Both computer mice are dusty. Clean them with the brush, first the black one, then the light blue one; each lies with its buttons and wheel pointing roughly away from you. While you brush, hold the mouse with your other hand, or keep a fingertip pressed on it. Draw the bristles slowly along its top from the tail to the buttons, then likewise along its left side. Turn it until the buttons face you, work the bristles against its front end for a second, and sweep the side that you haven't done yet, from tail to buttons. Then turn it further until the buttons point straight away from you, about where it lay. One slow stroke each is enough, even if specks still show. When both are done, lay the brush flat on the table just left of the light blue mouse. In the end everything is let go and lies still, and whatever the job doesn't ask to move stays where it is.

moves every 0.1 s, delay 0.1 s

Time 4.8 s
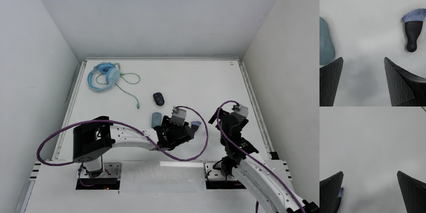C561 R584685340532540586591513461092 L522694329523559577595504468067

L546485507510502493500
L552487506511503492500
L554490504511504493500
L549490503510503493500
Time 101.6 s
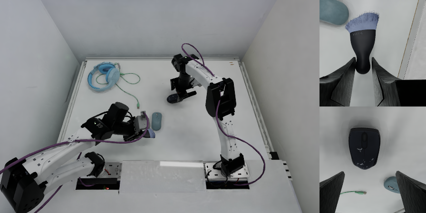C561 R526698381503600499532498405087 L479685316569571516520502402025

R503519498502504477500
R509528493499503480500
R513527494499502484500
R512519497501501489500
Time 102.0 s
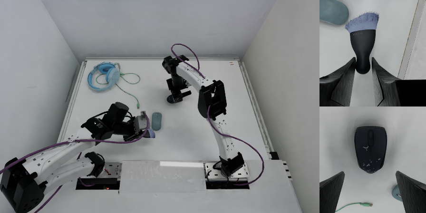C561 R523701383520598504527499404087 L479685316569571516520502402025

R509515498501500492500
R506516497501500494500
R503515498501499496500
R503516498501499496500
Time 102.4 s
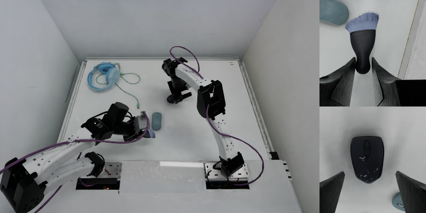C561 R525704382525597504526497403087 L479685316569571516520502402025

R502515498501499496500
R502514499501499496500
R502512498501499496500
R502511498501499496500
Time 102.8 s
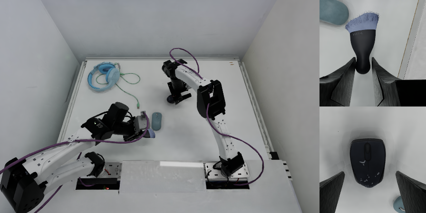C561 R525706383525597504525498403087 L479685316569571516520502402025

R503510497500499496500
R503509497500499496500
R503508497500499496500
R503508497500499496500
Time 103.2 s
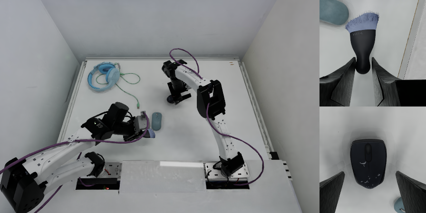C561 R525707383525597504525498403087 L479685316569571516520502402025

R502507497500499496500
R501506497500499497500
R500503498
hold
